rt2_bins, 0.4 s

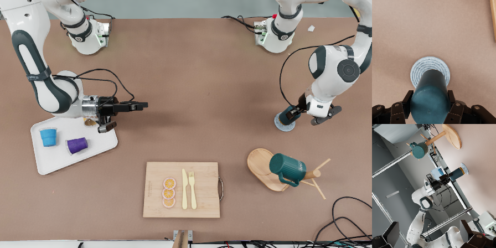R 503 -130 271, -2 100 0, -50 -1 -87, 90. L 476 506 115, -1 -2 -100, 50 -87 2, 56. Camera 861 28 1042, -34 -1 -94, 0 100 -1

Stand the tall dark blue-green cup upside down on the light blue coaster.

0 128 128 128 128 128 128 0 128 128 123 128 128 127 209
